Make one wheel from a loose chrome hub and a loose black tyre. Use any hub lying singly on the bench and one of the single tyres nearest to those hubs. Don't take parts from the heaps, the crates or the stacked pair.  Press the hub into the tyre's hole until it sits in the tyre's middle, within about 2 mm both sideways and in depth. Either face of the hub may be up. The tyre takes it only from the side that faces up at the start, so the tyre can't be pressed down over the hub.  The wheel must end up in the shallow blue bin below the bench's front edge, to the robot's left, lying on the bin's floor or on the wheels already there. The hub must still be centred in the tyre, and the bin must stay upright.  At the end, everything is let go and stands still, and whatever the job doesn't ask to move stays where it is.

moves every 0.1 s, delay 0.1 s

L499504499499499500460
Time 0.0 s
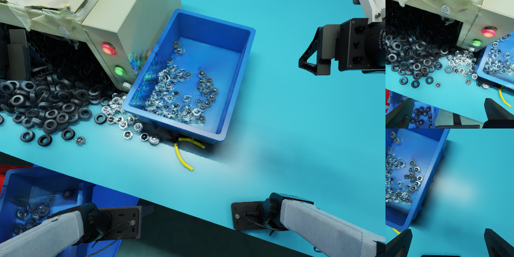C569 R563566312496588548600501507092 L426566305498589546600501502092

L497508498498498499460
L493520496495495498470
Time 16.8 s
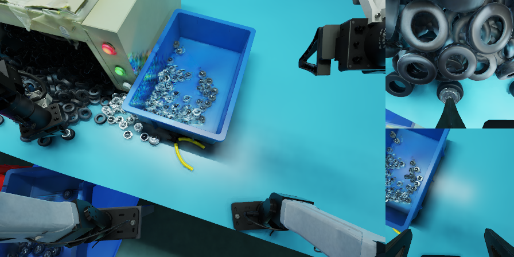C569 R563566312496588548600501507092 L401635298500600500589500546000

L509522486493499496500
L510526484492500495500
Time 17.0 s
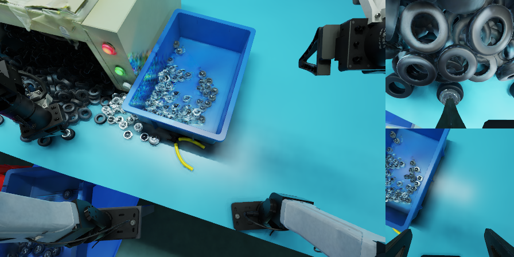C569 R563566312496588548600501507092 L401636297500600499589500546000

L511529482491500494500
L512531480489499494500
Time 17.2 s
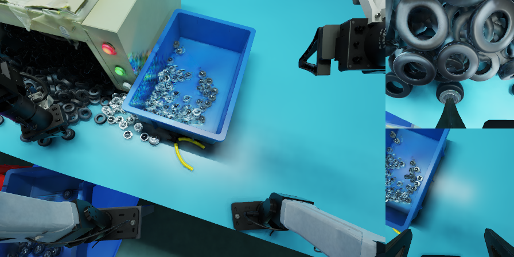C569 R563566312496588548600501507092 L402636297501600499589500546000

L512530480490500494500
L512528481490499494500
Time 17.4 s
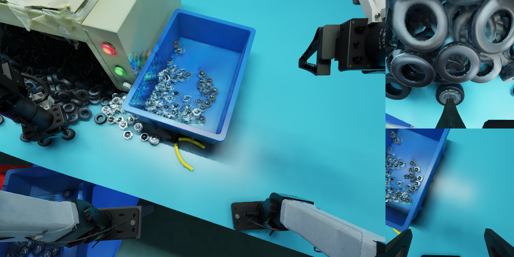C569 R563566312496588548600501507092 L402638296501600498589500546000

L511525482491499494500
L511525482491499495500
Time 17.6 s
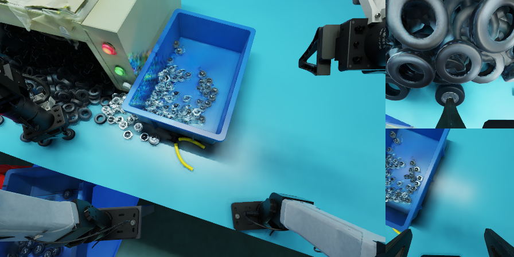C569 R563566312496588548600501507092 L402638296501600498589500546000

L507516489494500497500
L503507496498500499500
L501503498499499499500
L500498501500499500500
L500498501
L499497502
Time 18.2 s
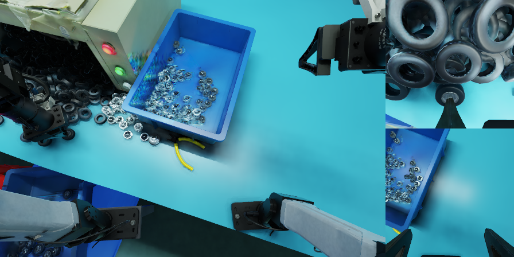C569 R563566312496588548600501507092 L402637297501600498589500546000

hold
hold
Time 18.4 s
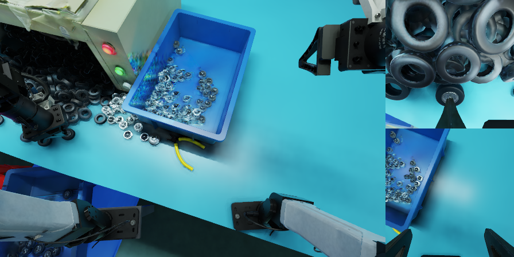C569 R563566312496588548600501507092 L402637297501600498589500546000

hold
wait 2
L500499501501500500540
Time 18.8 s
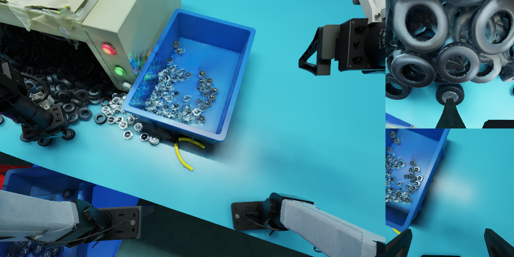C569 R563566312496588548600501507092 L402637297501600498589500546000

L500499501501500500540
L501499501500500500536
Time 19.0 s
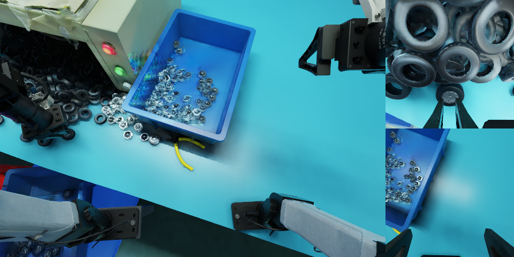C569 R563566312496588548600501507092 L402636297501600499589500546039

L501500500500500500514
L500501500500500500506
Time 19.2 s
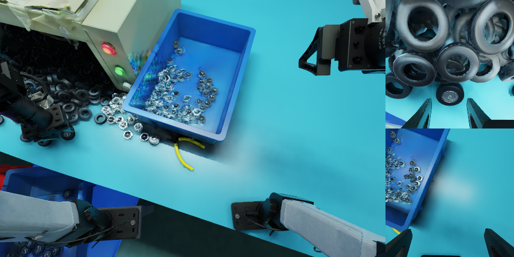C569 R563566312496588548600501507092 L402636297501600499589500546049

hold
L501505500
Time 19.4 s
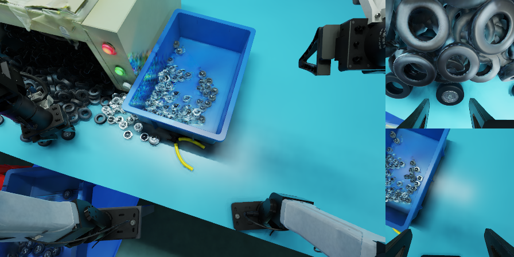C569 R563566312496588548600501507092 L401636297501600499589500546052

L501508500
L501510499
L502512498
L503513496
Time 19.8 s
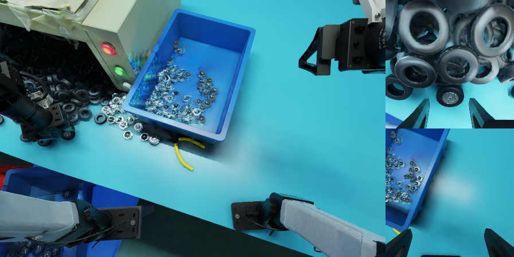C569 R563566312496588548600501507092 L401636298500600500589500546052

L504514495497500498500
L505514493497500498500
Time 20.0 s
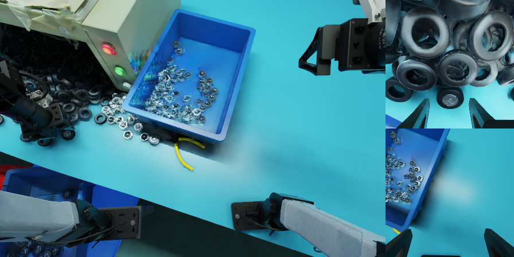C569 R563566312496588548600501507092 L401636298499600501589500546052

L505514493497500498500
L505514492496500498500
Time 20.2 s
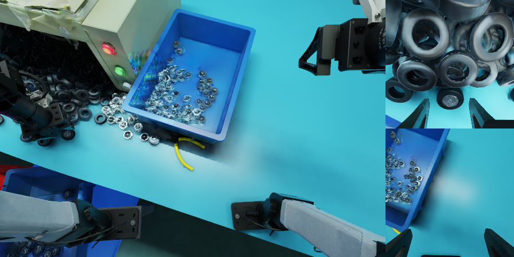C569 R563566312496588548600501507092 L401636298499600501589500547052

L505513492496501498500
L505513493496501498500
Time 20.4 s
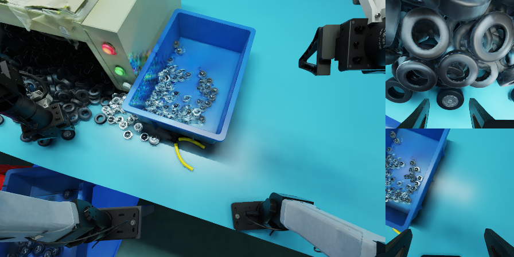C569 R563566312496588548600501507092 L401637298499600501588500547052

L504512494497501498500
L503509496497500498500
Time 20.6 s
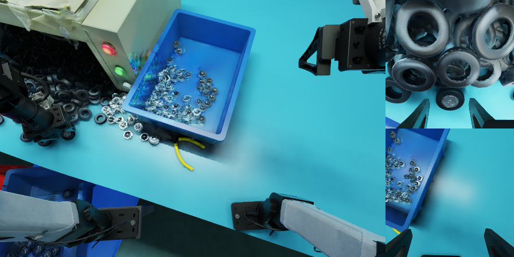C569 R563566312496588548600501507092 L401638297500600500588500547052

L502506497
L501503499
